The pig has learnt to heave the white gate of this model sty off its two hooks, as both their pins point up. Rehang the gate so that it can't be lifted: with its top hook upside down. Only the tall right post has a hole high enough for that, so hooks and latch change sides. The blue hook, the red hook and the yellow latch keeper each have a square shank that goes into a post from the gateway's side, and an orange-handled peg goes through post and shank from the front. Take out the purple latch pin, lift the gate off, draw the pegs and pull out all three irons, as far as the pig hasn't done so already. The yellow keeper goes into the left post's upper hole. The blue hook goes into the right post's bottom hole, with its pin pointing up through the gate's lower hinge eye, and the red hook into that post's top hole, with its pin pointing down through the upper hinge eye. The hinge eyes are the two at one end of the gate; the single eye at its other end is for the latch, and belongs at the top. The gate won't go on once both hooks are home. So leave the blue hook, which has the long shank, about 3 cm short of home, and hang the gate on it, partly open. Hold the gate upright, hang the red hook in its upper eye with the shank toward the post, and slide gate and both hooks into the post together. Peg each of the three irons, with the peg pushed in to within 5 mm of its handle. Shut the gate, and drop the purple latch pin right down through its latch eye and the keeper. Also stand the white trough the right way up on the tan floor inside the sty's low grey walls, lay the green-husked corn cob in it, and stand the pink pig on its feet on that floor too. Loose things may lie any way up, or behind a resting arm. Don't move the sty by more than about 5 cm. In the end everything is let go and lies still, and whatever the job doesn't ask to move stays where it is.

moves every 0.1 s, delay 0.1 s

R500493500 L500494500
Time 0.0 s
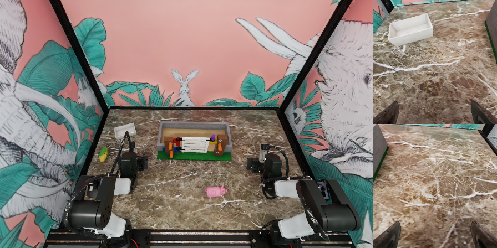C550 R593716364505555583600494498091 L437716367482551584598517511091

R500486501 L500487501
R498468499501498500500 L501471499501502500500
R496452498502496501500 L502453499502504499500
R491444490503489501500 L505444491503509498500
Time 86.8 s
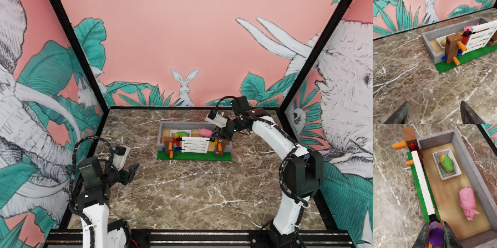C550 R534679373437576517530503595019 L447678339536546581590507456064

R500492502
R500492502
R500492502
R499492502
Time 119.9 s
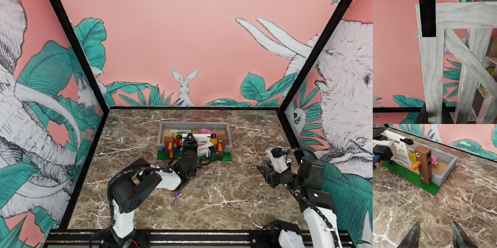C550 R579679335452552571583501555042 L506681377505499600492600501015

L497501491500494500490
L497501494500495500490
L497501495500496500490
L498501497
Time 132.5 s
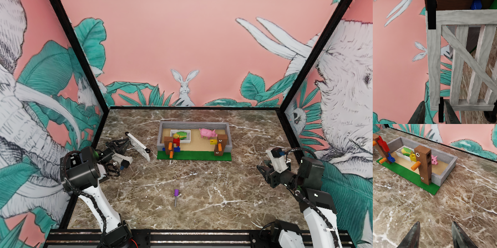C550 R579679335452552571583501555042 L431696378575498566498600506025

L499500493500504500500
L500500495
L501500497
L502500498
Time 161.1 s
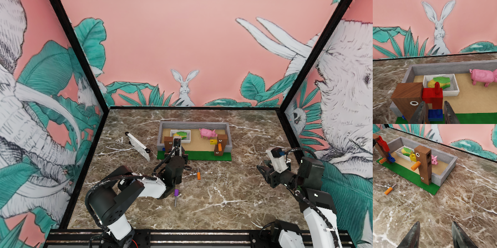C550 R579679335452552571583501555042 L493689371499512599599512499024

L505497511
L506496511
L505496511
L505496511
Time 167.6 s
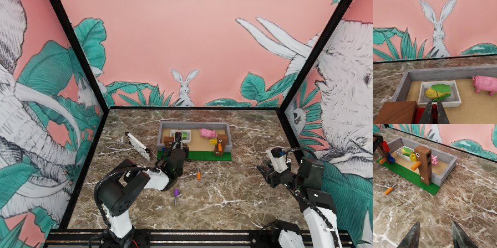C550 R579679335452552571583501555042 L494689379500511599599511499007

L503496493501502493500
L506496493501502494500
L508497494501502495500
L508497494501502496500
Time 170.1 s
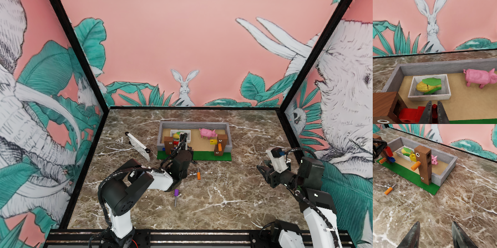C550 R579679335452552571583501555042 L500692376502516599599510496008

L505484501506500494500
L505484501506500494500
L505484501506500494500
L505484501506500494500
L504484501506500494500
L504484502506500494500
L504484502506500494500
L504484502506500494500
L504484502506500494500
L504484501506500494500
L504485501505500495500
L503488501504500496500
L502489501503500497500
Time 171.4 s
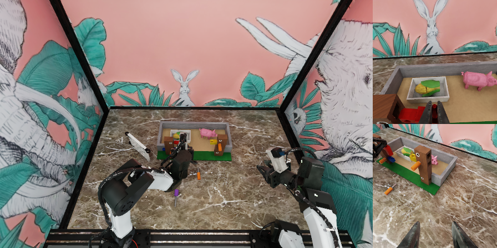C550 R579679335452552571583501555042 L501691376503514599600509496008

L502489501503499497500
L505490501503500497490
L508490500502500497492
L513494496498500497493
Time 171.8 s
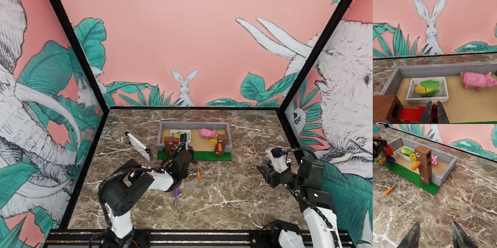C550 R579679335452552571583501555042 L502690377503513599600508496008

L516499492493499498493
L516506486487499500493
L513509481483499501493
L509510477479499502493
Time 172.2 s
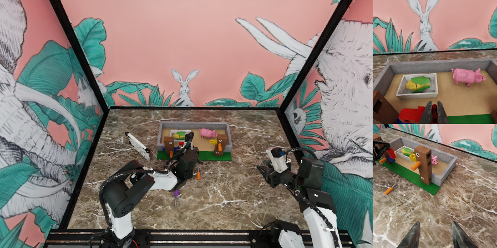C550 R579679335452552571583501555042 L509693373506523597600507493008

L507508474477498502493
L507510472475498503493
L506515468473499503493
L505519465471500504493
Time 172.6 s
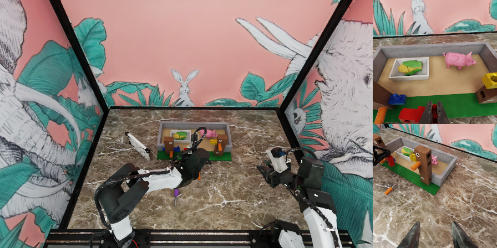C550 R579679335452552571583501555042 L515695367506543590599505491008

L504521463470500505493
L505520462469500505493
L505523461469500506493
L504530459467500507493
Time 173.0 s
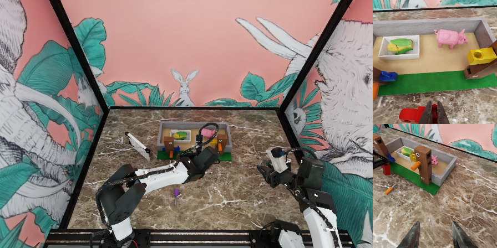C550 R579679335452552571583501555042 L520696358507565576599502489008

L502533457466500509493
L501531456466501508493
L502527456467501508493
L501524455467501508493
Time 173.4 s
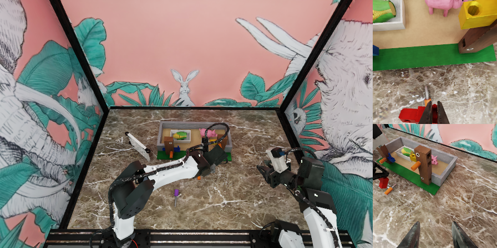C550 R579679335452552571583501555042 L525704349506584554599502486007

L503523455467501508493
L502522454467501508493
L501522452467501508493
L500521452467501508493
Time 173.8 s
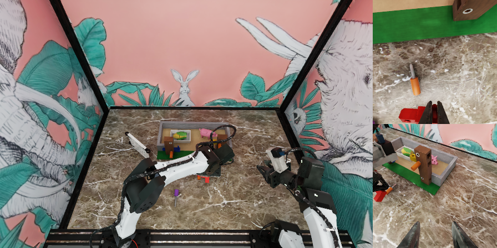C550 R579679335452552571583501555042 L531709339504596529599500484007

L499519452467501508493
L495513462474501507493
L493513465478501507493
L491512468480501507493
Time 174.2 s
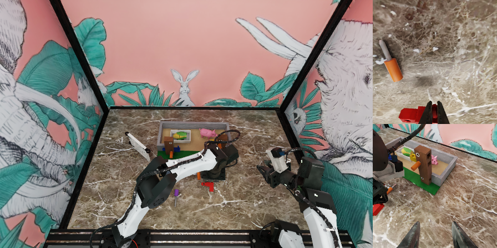C550 R579679335452552571583501555042 L534714331503600506598498483007

L492512473483501507493
L491513477486500507493
L489512480489500506493
L489511483491500506493
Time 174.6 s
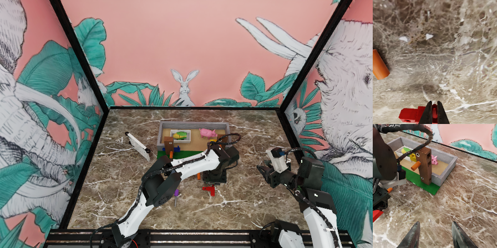C550 R579679335452552571583501555042 L536718327502600497598498482007

L489511485492500506493
L488512485493500506493
L488513486493500506493
L487513487494500506493
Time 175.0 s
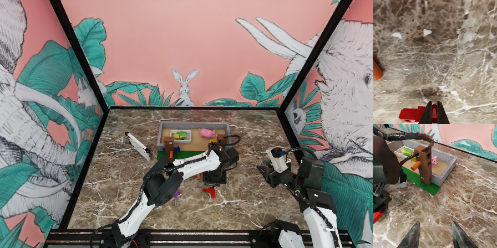C550 R579679335452552571583501555042 L536719327502600495598497483007

L486513486494500506493
L485513486494500507493
L485510486494500507493
L485509486494500507493
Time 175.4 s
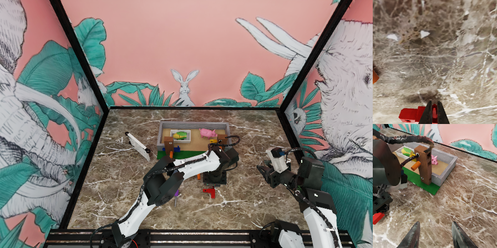C550 R579679335452552571583501555042 L536721327502600495598497483007

L485508486494500507493
L485508486494501507493
L485508486494500507493
L485508486494500507493
L485508486494500507493
L485508486494500507493
L485508486494500507493
L486507488495500506493
L489504490496500505493
L492501494497500503493
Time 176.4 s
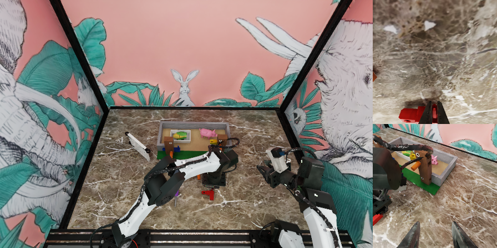C550 R579679335452552571583501555042 L534723324499600492598500482007

L495499496
L496500497
L496500497
L496500497
L495500498
L495500498
L495500498
L495499498
L495499498
L496500498
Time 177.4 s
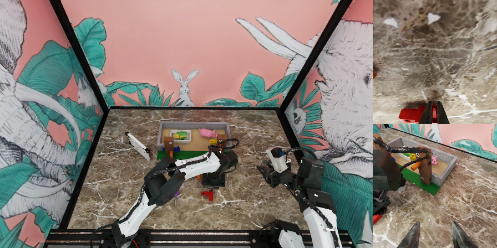C550 R579679335452552571583501555042 L534723324498600491598500482007

L497500498
L497500499
L497500499499500501540
L497500499499500501540
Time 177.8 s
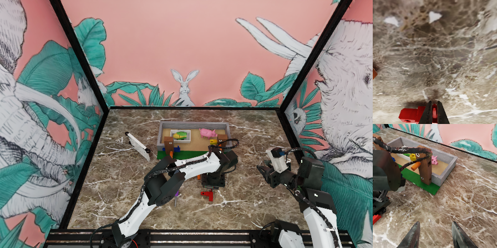C550 R579679335452552571583501555042 L534723324498600491598500482013

L497500499499500501536
L497500499500500501510
L497500499500500502505
L497500499
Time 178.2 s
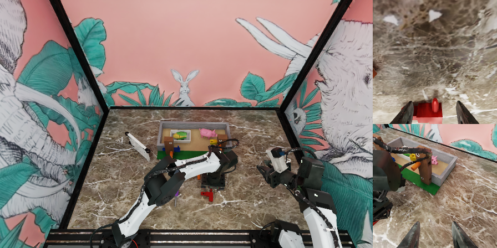C550 R579679335452552571583501555042 L534723324498599490598500482054

L497499500
hold
hold
hold
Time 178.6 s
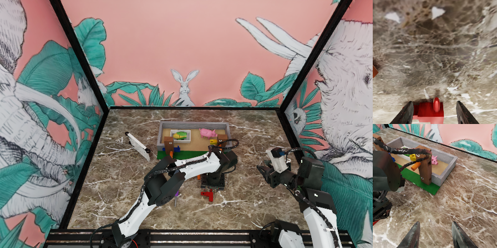C550 R579679335452552571583501555042 L533723323497599490598501482054

L499496501
L499492502
L501482503
L503473505
L503465509502500497500
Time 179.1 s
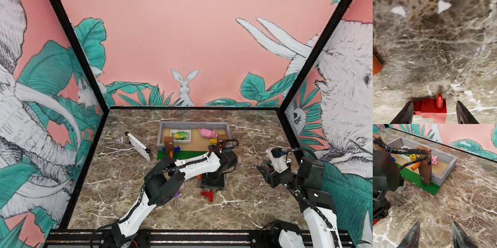C550 R579679335452552571583501555042 L533720323496599489598502482054

L500462510503499497500
L494460515507498494500
L493454521511496490500
L491448531517494486500
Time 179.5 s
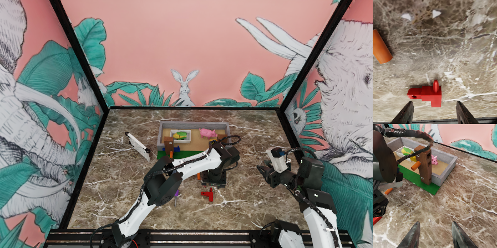C550 R579679335452552571583501555042 L533713325498600491599500483054

L492447538521493483500
L498450545523493481500
L506453551524492480500
L516454559524492480500
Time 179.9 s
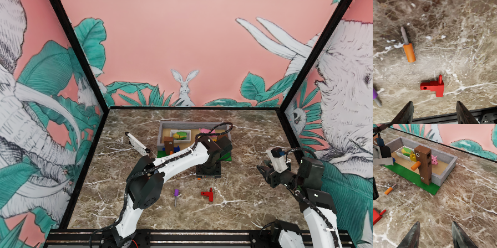C550 R579679335452552571583501555042 L530700334512599507599489489054

L523453564525492480500
L527454563524493481500
L530454562524493481500
L527462553520494484500
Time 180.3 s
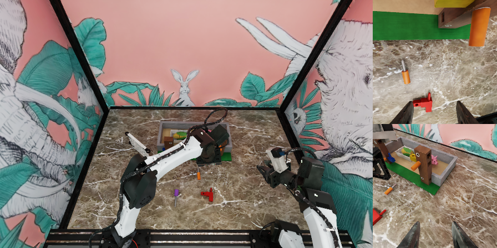C550 R579679335452552571583501555042 L535691349525594525597476493054

L525478548516495487500
L524488545514495489500
L519489537512496491500
L517491533511497492500
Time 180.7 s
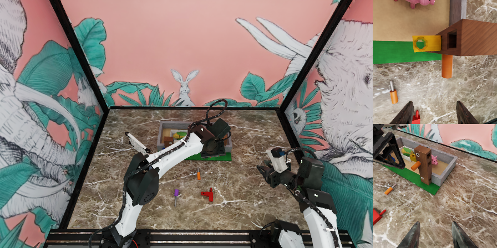C550 R579679335452552571583501555042 L540691357529590532596471493054

L516490529510497492500
L516490528510497492500
L515492527509497493500
L513491525509498493500
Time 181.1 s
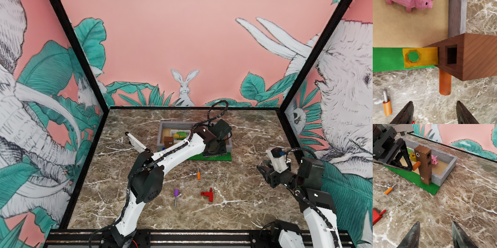C550 R579679335452552571583501555042 L542695360530589534595470494054

L512489525509498493500
L512488524509498493500
L511488523508498494500
L511489522508498494500
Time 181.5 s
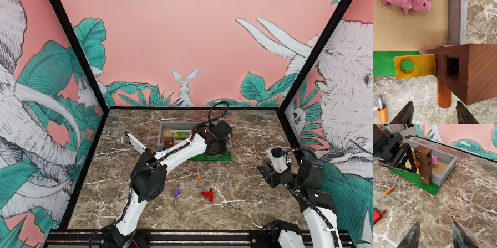C550 R579679335452552571583501555042 L544697361530589534595470494054

L511488522508498494500
L510485521508498493500
L509483521508498493500
L508482520509498493500
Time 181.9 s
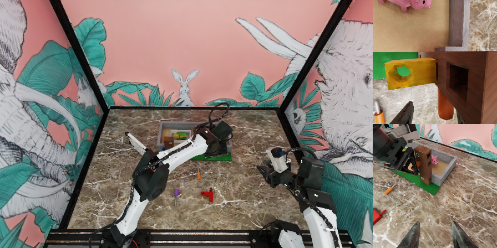C550 R579679335452552571583501555042 L544699362530589534595470494054

L508482519508498494500
L507482519508498494500
L506483518508498494500
L507483518508498494500
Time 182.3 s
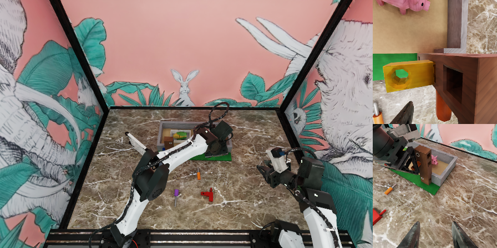C550 R579679335452552571583501555042 L545699362531589535595469494054

L506483518508498494500
L506483517507498495500
L506484517507498495500
L506483517507498495500
L506483517507498495500
L506484517507498495500
L506483517507498495500
L506484517507498495500
L506484517507498495500
L506483517507498495500
L506483517507498495500
L506483517507498495500
L506484517507498495500
L506484517507498495500
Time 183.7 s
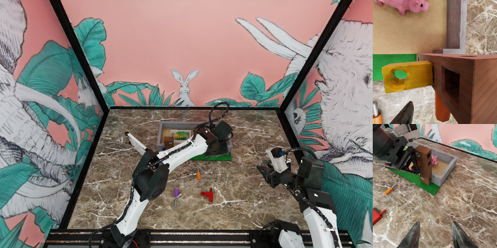C550 R579679335452552571583501555042 L545698363531588535595469494054

L505485516507498495500
L505487514506499496500
L505487513506499496500
L504487513506499496500
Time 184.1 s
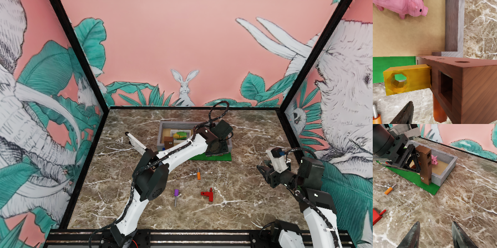C550 R579679335452552571583501555042 L545697364532588536595468494054

L504487513506499496500
L505487513505499496500
L504488512505499496500
L505487512505499496500
L504488512505499496500
L504488512505499496500
L504488512505499496500
L504488511505499496500
L504488511505499496500
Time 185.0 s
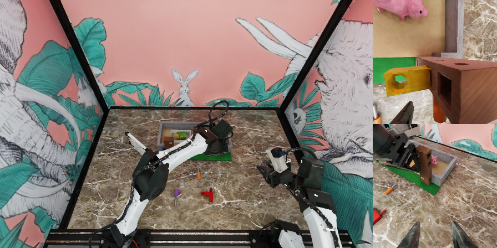C550 R579679335452552571583501555042 L545697364532587537594468494054

L504489510505499496500
L504490509505499497500
L504490508504499497500
L503491508504500497500
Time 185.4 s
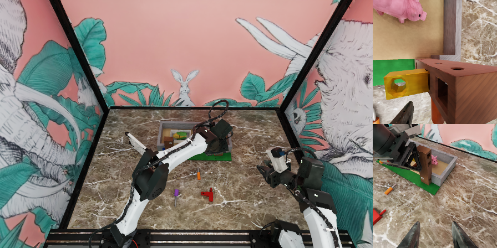C550 R579679335452552571583501555042 L545697365533587538594467494054

L503490507504500497500
L503491507504500497500
L503491507504500497500
L503491507503500498500
L502491506503500498500
L502491506503500498500
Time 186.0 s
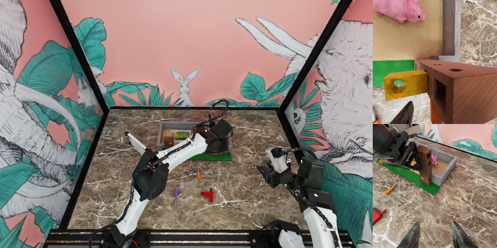C550 R579679335452552571583501555042 L546696365533586538594467494054

L502492506503500498500
L502493506503500498500
L501493506503499498500
L501494507504499498500
L501494507504499499500
L501495507504499499500
L501495507504499499500
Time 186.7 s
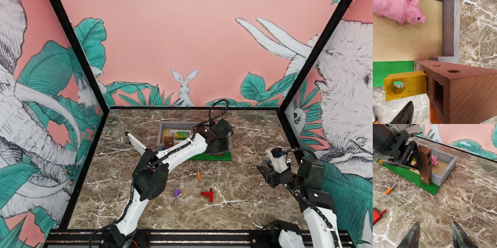C550 R579679335452552571583501555042 L546696366533586539594467494054

L501495506503500498500
L501495506503500498500
L502495506503500498500
L501495505503500498500
L502495505503500498500
L502495505503500498500
L501496505503500498500
L501496505503500498500
L501496505503500498500
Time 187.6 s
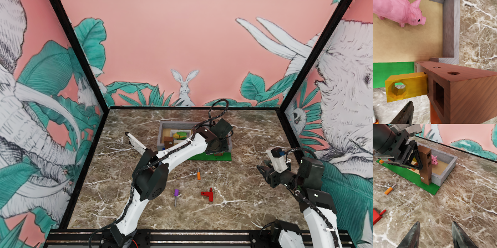C550 R579679335452552571583501555042 L546696366533586540594467494054

L501496505
L500496504
L500497503
L500497503
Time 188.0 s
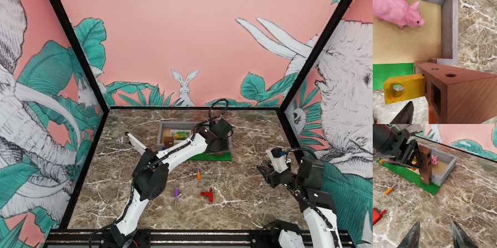C550 R579679335452552571583501555042 L546696367534585540594466494054

L499496503
L500496503
L500496503
L500496503
L500496503
L500496503
L499496502
L499497502
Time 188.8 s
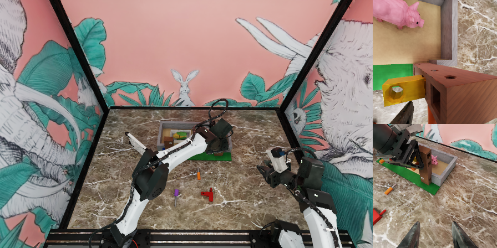C550 R579679335452552571583501555042 L546696367534585541594466494054

L499496501
L500495501
L500495500
L500495500
L500495500
L500495500
L500495500
L500495500
L500495500
L500495500
L500495500
L500495500
L500495500
L500496500
L500495500
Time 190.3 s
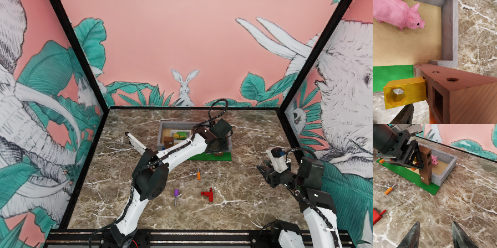C550 R579679335452552571583501555042 L546696367534585541594466493054

L500495500
L500495500
L500495500
L500496500
L500496500
L500496500
L500496500
L500496500
L500496500
L500496500
L500496500
L500497500
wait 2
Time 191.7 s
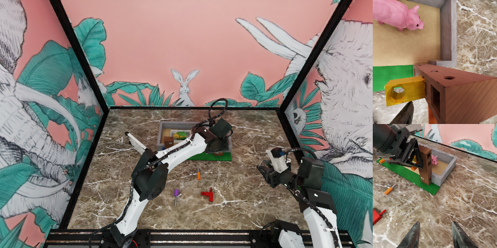C550 R579679335452552571583501555042 L546695367534584542594465493054

hold
hold
L500500500500500500460
L500500500500500500460
L500500500500500500464
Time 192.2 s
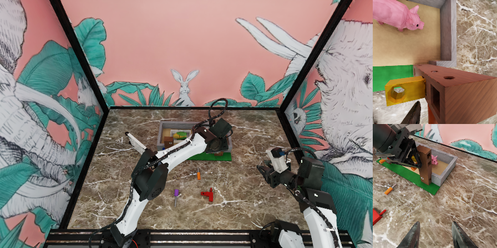C550 R579679335452552571583501555042 L546695367534584542594465493016

L500500500500500500484
L500500500500500500486
L500500500500500500486
L500500500500500500486
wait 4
L500500497
L500500494
L500500493
